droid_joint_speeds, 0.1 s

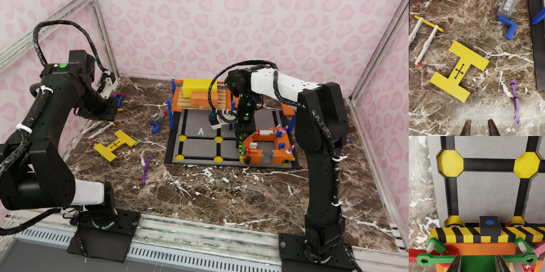R joints 35 117 101 -72 -1 -62, 324 -72 103, -1 2 -100, 99 12 -1, 31. L joints 14 60 64 -67 6 12, 240 342 208, 42 0 -91, -1 -100 0, 16. Camera -278 -32 746, 67 10 -74, 15 -99 0

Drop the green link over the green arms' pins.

[0.00, -0.01, -0.03, 0.01, 0.00, 0.00, 1.00, 0.00, 0.00, 0.00, 0.00, 0.00, 0.00, 0.84]
